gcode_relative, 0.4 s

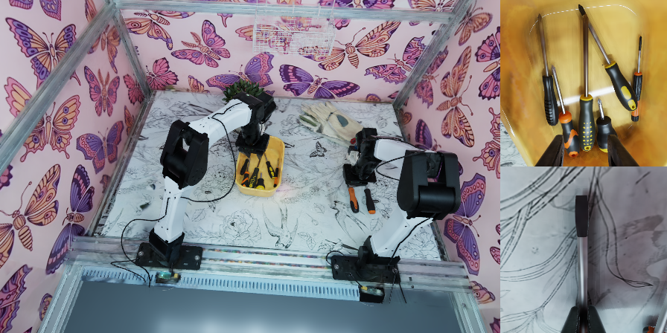R 296 -303 16, 4 2 -100, 1 -100 -2, 6. L 347 56 95, 0 -12 -99, -24 -96 12, 34. Camera -198 48 854, 55 2 -84, 6 -100 1

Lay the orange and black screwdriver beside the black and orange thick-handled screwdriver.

T1 G91 G1 X-0.1 Y0.5 Z0.1 A0.0 B0.0 C0.0 S0.0
T2 G91 G1 X-0.1 Y0.4 Z-0.6 A0.2 B-0.1 C0.0 S34.1
